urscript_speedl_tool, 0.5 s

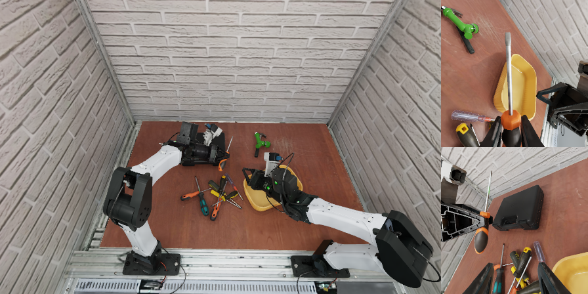R 121 698 446, -55 33 77, 75 60 28, 50. L 24 686 513, 88 45 15, 44 -65 -62, 20. Camera 884, 1 78 63, 100 -1 0

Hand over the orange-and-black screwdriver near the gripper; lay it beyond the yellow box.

speedl(in_tool([-0.008, -0.018, 0.027, 0.08, -0.01, 0.07]), a=5) # right
rq_move(122) # right
speedl(in_tool([0.026, -0.010, 0.022, 0.00, 0.15, -0.15]), a=5) # left
rq_move(255) # left
